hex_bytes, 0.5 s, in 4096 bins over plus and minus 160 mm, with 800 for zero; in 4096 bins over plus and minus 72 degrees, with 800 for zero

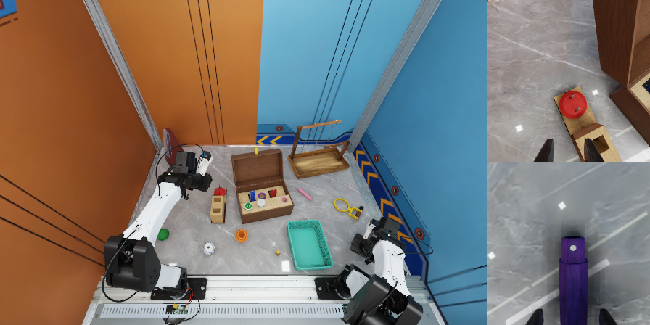R 468 856 262, 15 96 25, 84 0 -54, 44. L -159 690 496, 30 76 57, 90 -3 -43, 25. Camera 879, -1 76 65, 100 1 0

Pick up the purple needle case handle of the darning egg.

7F380B8177F77FC80DFFF7D9938B2086C6DA7B6BE4
